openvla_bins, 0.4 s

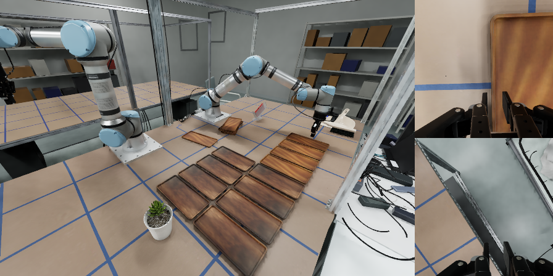R -966 -180 807, -1 87 49, -27 -47 84, 22. L 731 -23 1139, 0 87 49, -69 35 -63, 22. Camera 592, 0 -87 -50

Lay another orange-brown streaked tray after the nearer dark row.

128 128 128 128 128 128 65 64 142 85 129 127 127 65
